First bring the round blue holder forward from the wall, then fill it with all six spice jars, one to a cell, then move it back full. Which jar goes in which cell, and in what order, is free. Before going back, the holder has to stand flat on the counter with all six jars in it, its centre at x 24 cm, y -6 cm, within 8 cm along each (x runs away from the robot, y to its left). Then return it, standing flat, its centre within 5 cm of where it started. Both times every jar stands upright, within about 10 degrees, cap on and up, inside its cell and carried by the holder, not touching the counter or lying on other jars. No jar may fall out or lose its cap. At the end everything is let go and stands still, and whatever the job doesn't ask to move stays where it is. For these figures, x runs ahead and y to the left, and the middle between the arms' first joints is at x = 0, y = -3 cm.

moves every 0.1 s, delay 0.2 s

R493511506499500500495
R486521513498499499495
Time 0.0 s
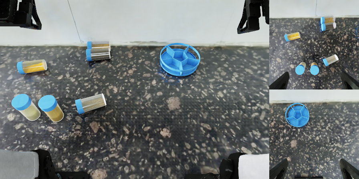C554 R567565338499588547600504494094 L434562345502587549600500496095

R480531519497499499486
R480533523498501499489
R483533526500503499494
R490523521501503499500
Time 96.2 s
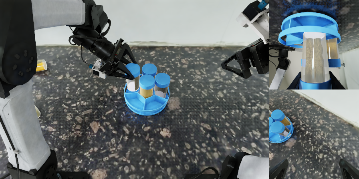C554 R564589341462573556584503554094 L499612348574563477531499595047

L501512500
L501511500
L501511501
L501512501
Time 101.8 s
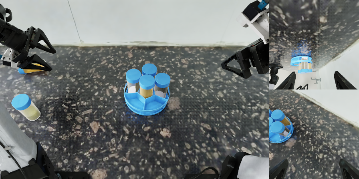C554 R564589341462573556584503554094 L430607360555583509496492600071

L458501500499497510500
L458502499498497511500
L452503501498496511500
L458502499498496510500
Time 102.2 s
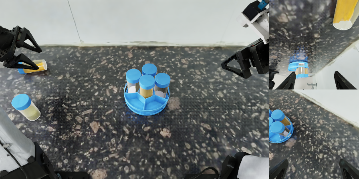C554 R564589341462573556584503554094 L418608362549586513490490599071

L458503499498496510500
L458503500498496511500
L457503502499496511500
L460505502499496510500
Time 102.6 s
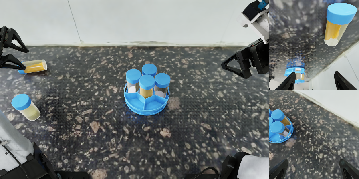C554 R564589341462573556584503554094 L407609364543589516485489598071

L465506502499497509500
L470510508499498509500
L473512511500499508500
L476513511500499508500
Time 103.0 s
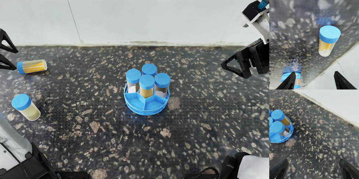C554 R564589341462573556584503554094 L396611365537591518480489597071

L479510509500499507500
L482507508500499507500
L484505507500499507500
L486505506500499506500
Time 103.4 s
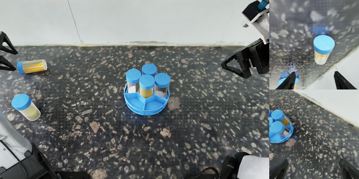C554 R564589341462573556584503554094 L394616368536592518481488597071

L487505506499499506500
L488506507499499505500
L489506507499499505500
L489504505499499505500
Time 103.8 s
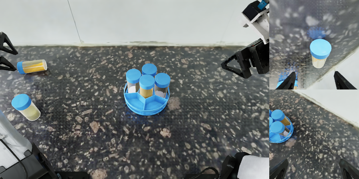C554 R564589341462573556584503554094 L392618370535592519481487597071

L490501504499499505500
L490499503500499505500
L491498502499499505500
L492498501499499505500
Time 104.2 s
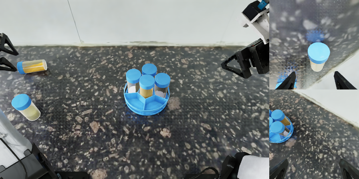C554 R564589341462573556584503554094 L391620372535592519480487597071

L492499501499499505500
L492499501499499505500
L492499500499499505500
L492499500499499505500
L493499500499499505500
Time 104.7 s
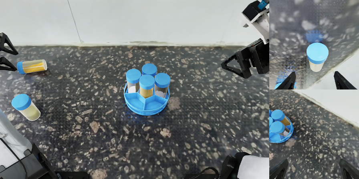C554 R564589341462573556584503554094 L391620372534592520480487597071

L493499499498500505500
L493499499498500504500
L493498499498500504500
L494498499498500504500
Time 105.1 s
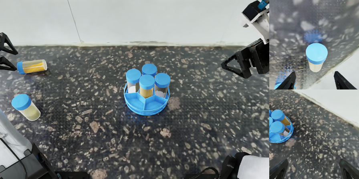C554 R564589341462573556584503554094 L391620372534592520480487597071

L494499498498500504500
L494499498498500504500
L494499498498500504500
L494499498498500504500
L494499498498500504500
L494499498498500504500
L495499498498500504500
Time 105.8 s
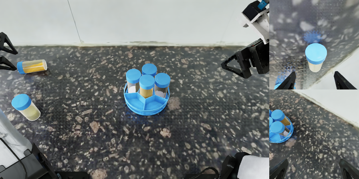C554 R564589341462573556584503554094 L390620372533592520480486597071

L497499499
L499499499
hold
hold
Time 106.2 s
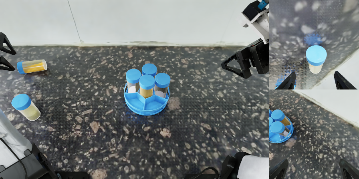C554 R564589341462573556584503554094 L389620372531593519480487597071

hold
L502507502
L504516503
L505525505
L506533505
L505534507
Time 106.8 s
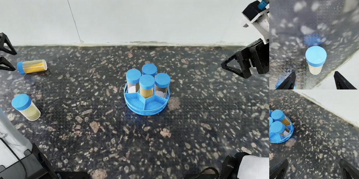C554 R564589341462573556584503554094 L390621372530594518480487597071

L504534508
L502524507
L500515505
L498508503
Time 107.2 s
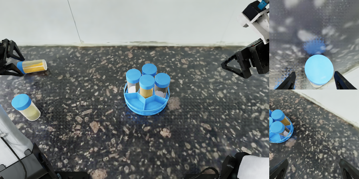C554 R564589341462573556584503554094 L392631374531594517481489597071

L499506500
L500506499
L500506498
L501506498500499499460
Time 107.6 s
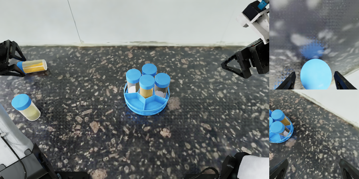C554 R564589341462573556584503554094 L392631375530594519481487597071

L501506498500499499460
L501506498500499499460
L501506497499499499460
L501506497499499499460
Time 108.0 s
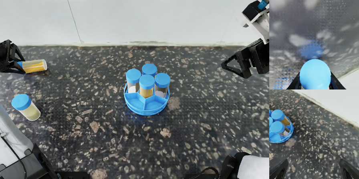C554 R564589341462573556584503554094 L391631375530594519480486597047

L501506497499500499460
L501490498
L501475499
L507456495498502502490
L513443492498505504490
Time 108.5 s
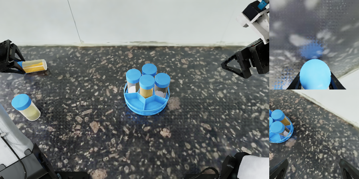C554 R564589341462573556584503554094 L392630375530594519480487597047

L528446483497511508490
L538444478498516512490
L542451475499519516490
L541462474499519517490
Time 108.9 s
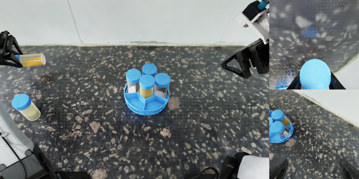C554 R564589341462573556584503554094 L396620374527595514486490598047

L527477479499515513490
L523484481500514513490
L524486482501515515490
L519486484502513513490
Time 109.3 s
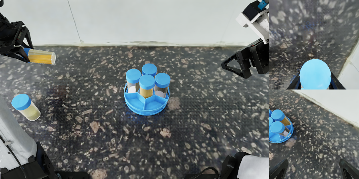C554 R564589341462573556584503554094 L410609368517598509505490599047

L524480488505515514490
L524480489507516515490
L518485489505513513490
L522483489507515514490
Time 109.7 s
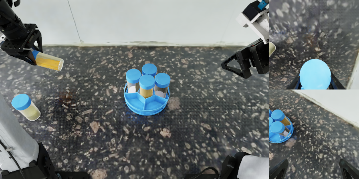C554 R564589341462573556584503554094 L419607363508600505520493598047

L523483490508516515490
L517486490506512513490
L521483491508514514490
L522484490509515515490
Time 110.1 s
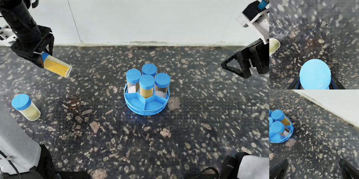C554 R564589341462573556584503554094 L430604357497600507538494592047

L516487489507512513490
L522484490509513513490
L522483491511514513490
L516487491509511512490
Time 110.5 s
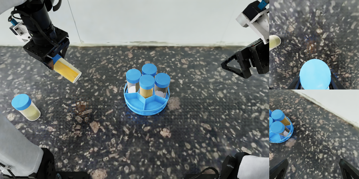C554 R564589341462573556584503554094 L438602354489599512550495586047

L521485491511512511490
L523484491512512512490
L516487492510509511490
L521484492512511511490
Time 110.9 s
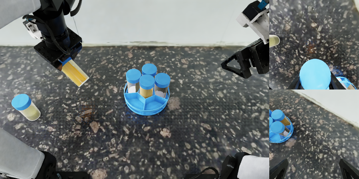C554 R564589341462573556584503554094 L447599350482596520564496577047

L521484491513511511490
L516486492512509510490
L520484492513510509490
L521483493515510510490
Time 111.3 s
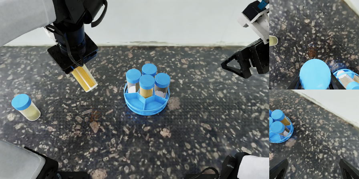C554 R564589341462573556584503554094 L458597345477593530576498565047

L517485495513508508490
L521484493514510508490
L522483493516511508490
L517484494515509507490
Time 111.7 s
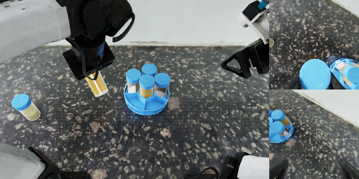C554 R564589341462573556584503554094 L468594341475588541585500553047

L521483493516510506490
L522482494517510505490
L518483496516509504490
L523483495517511504490
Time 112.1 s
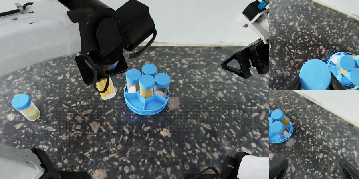C554 R564589341462573556584503554094 L476593337476582552591501541047

L525482496518511504490
L520483497516509503490
L524485498517511502490
L527487499519512503490
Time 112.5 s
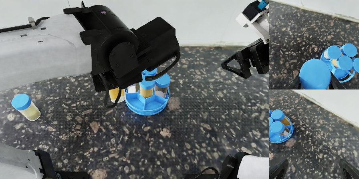C554 R564589341462573556584503554094 L488589332483574565597502523047

L535490498521516503490
L540492499522519502490
L540498507523518501490
L541501512523519500490
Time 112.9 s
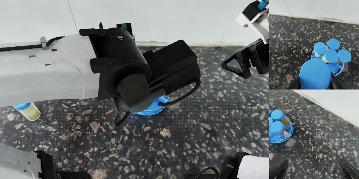C554 R564589341462573556584503554094 L498589329493564576600502507047

L531495513519513498490
L529494514518511496490
L528493514517510495490
L525499513516510496490
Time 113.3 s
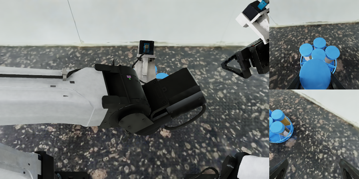C554 R564589341462573556584503554094 L506594329504555584600504492047

L523498511514509496490
L519495510512506495490
L514493508510503494490
L509494507508501495490
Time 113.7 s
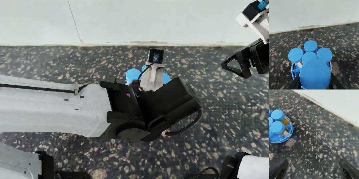C554 R564589341462573556584503554094 L512599332514546588598506481047

L506495506507500496490
L504496505506500496490
L503497505506500496490
L502498505505499496490
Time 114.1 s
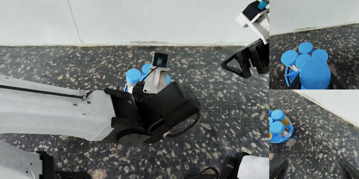C554 R564589341462573556584503554094 L514601332517543588598504479047

L502496505505499497490
L502493505505499497490
L501491504505499497490
L500491504504499497490
